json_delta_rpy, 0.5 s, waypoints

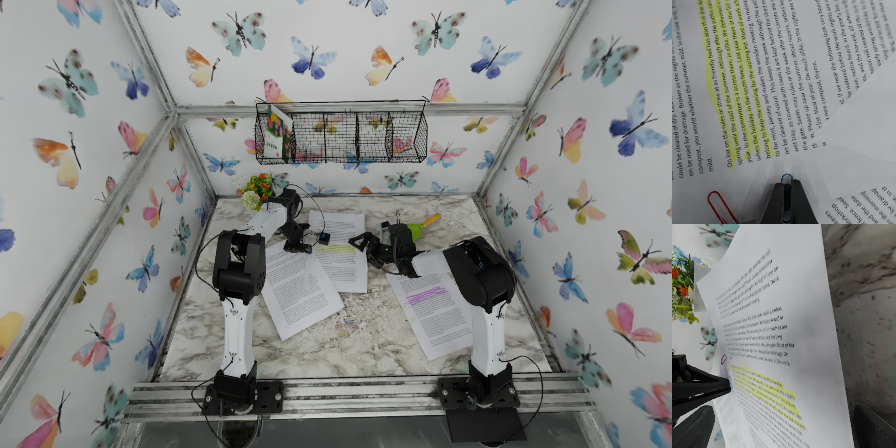R 437 -22 55, 49 74 -45, -3 -51 -86, 94. L 426 153 67, 2 -38 -93, -96 26 -13, 7. Camera -122 73 873, 63 -2 -77, -2 -100 0

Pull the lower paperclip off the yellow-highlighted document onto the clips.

{"right": {"position": {"x": 3.9, "y": 17.7, "z": 1.6}, "rotation": {"roll": 0.1, "pitch": -0.3, "yaw": -1.2}}, "left": {"position": {"x": 1.2, "y": 0.0, "z": -10.6}, "rotation": {"roll": -4.2, "pitch": 3.0, "yaw": -0.9}, "grip": 0.03}}
